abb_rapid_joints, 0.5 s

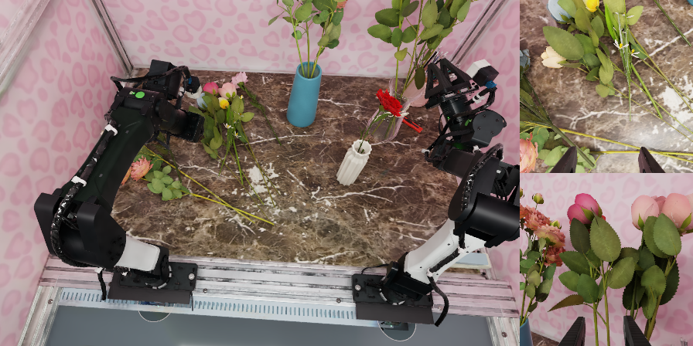R joints -20 104 54 78 -42 20, 469 -361 324, 85 39 36, 42 -91 -2, 32. L joints -9 83 78 -59 5 6, 333 233 207, 41 -16 -90, -29 -96 3, 50. Camera -122 28 871, 46 3 -89, 6 -100 0
T_ROB_R: MoveAbsJ [-20.3,103.8,54.3,77.7,-41.6,20.0], vmax, fine, tool0;
T_ROB_R: g_MoveTo 32.0;
T_ROB_L: MoveAbsJ [-9.1,82.8,77.9,-59.1,5.0,6.0], vmax, fine, tool0;
T_ROB_L: g_MoveTo 49.9;

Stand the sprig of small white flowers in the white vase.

T_ROB_L: MoveAbsJ [-15.9,105.9,99.3,-63.4,-1.2,-4.7], vmax, fine, tool0;
T_ROB_L: g_MoveTo 57.1;
